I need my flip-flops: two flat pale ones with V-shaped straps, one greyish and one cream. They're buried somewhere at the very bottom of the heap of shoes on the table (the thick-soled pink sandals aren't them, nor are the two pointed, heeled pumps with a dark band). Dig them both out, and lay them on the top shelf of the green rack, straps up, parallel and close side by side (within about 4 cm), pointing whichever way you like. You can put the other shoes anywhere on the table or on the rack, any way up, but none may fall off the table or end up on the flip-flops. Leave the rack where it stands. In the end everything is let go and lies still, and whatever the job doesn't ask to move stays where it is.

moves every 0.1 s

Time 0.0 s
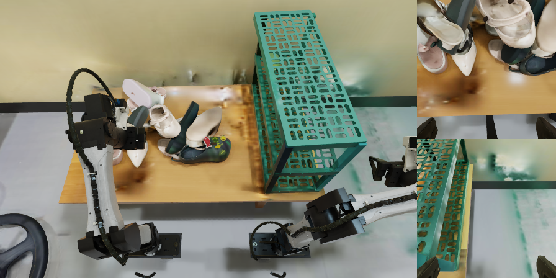C560 R629670333501554584600499500093 L435673353503590544600497498093

L500504510499498498500
L501509520498496495500
L502516539496492491500
L503520554496490487500
L505520564496488485500
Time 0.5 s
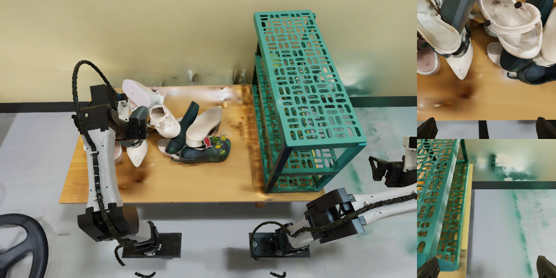C560 R629670333501554584600499500093 L435680364508593537599489506093

L506520566497487484500
L507519565497486484500
L508519563497486484500
L508518560497486484500
L508519556496487484500
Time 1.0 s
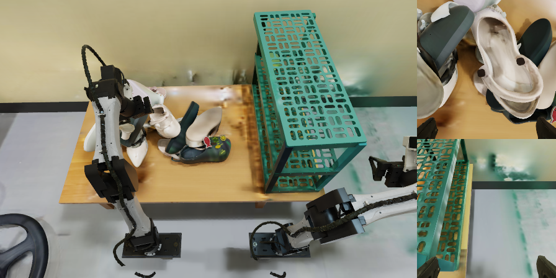C560 R629670333501554584600499500093 L436690390518593533593473524093

L508515544496489486500
L509513533495491488500
L509509518495493490500
L508507511495495492500
L507505503495497494500
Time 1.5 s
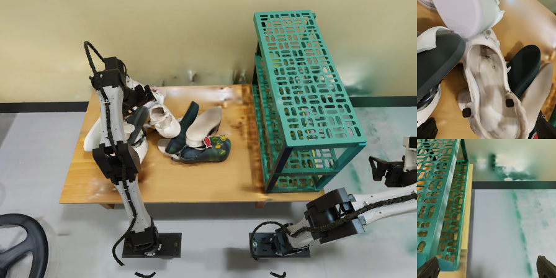C560 R629670333501555584600499500093 L436694403525591533587464534093

L507504500496498496500
L506505497496499497500
L506504497497500497500
L505504497497500498500
L505504498498500498500
L504504498498501498500
L504504498498501498500
L504504498
L504504498
L504504498
L504504498
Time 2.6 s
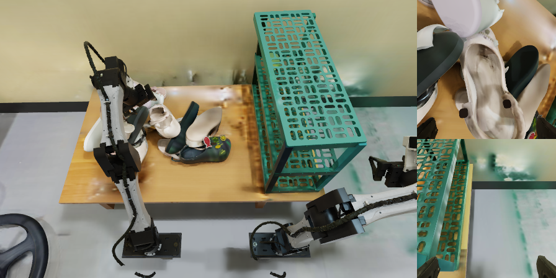C560 R629670333501555584600499500093 L437694403526591532586463535093

L504504498
L504504498
L504504498
L508518500496498498500
L512532503495495497500
L513533504495495497500
L513528509499494498500
L511521514503494499500
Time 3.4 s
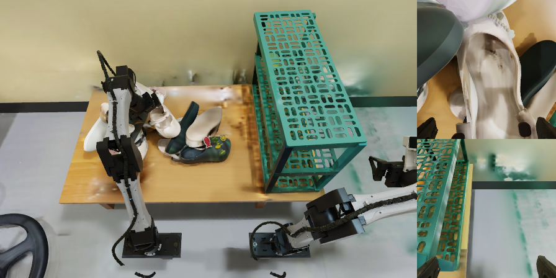C560 R629670333501555584600499500093 L441709403528593523583464543093

L509518511503495500500
L508515511503496501500
L507511512505497501500
L506511511504498501500
L504506507503498501500
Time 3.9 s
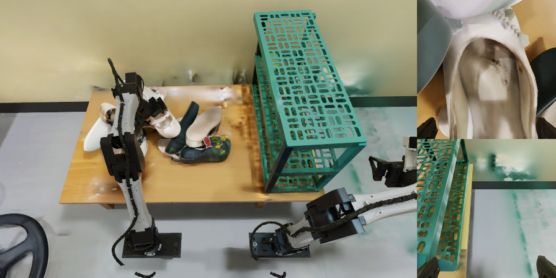C560 R629670333501555584600499500093 L445719406528593524581464545093

L503503507503499501500
L503506506
L504509503
L504510503
L504510502
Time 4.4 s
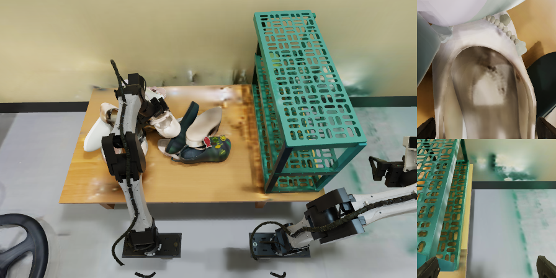C560 R629670333501555584600499500093 L446721407528592526581463545093

L503510503
L503512503
L502511503
L501510502
L500509501
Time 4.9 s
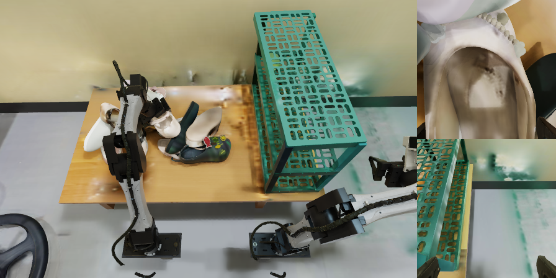C560 R629670333501555584600499500093 L447722408528592527581463545093

L500509501
L499508501
L499508501
L499508501
L499508501
L499507501
L499508501
L499507501
L499507501
L499507501
L499507501
L499507501500500501460
L499507501500500500460
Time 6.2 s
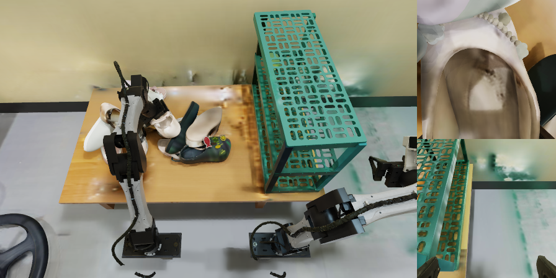C560 R629670333501555584600499500093 L447723408527592527581463545065

L499504500500500500460
L500500501500500500460
L501500500499500500460
L499500499499499500470
L495501498498498500476
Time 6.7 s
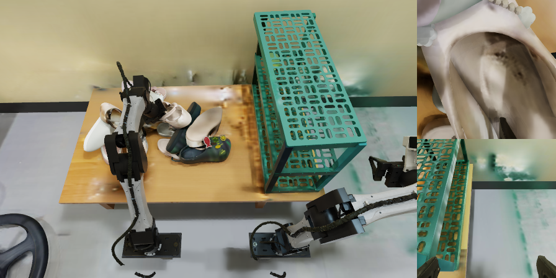C560 R629670333501555584600499500093 L449724409528592528582462542025

L495500498498498500476
L495500498498498500476
L495500498
L495501498
L495501498
L496500498
L496500498
L495500498
L495500498
L495501498
L496500498
L496500498
L495500498
L495500498
L495500498
L504488492
L512476487
L521463483499499501490
L529450479500500502490
L541436480504506503490
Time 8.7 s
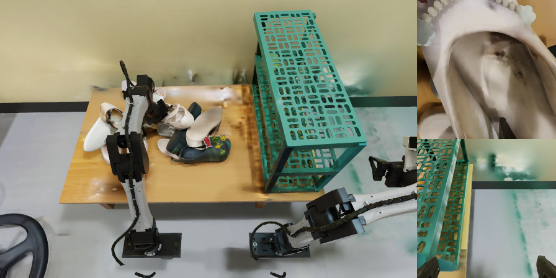C560 R629670333501555584600499500093 L453721405526594523583466545025

L549425485510511505490
L536435491511509503490
L533445495512510504490
L533455497512511505490
L532460500513512506490
